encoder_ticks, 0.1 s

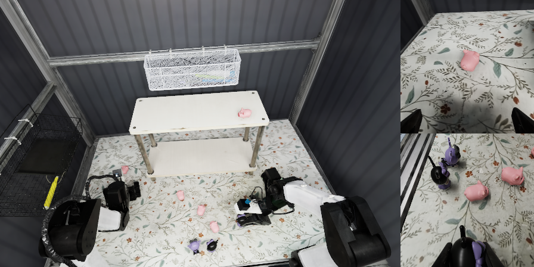R joints 8 81 38 -45 -49 -87, 182 -147 73, -10 75 -65, 99 12 -2, 33. L joints -3 99 25 47 -15 -2, 397 330 48, 86 22 -45, 20 -98 -10, 94. Camera -120 10 874, 69 -4 -72, -10 -99 -4
2144,2973,2475,1534,1494,1053,33,2015,3179,2333,2579,1880,2030,94

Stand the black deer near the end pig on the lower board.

2144,2954,2501,1497,1496,1053,29,2015,3179,2333,2579,1880,2030,94
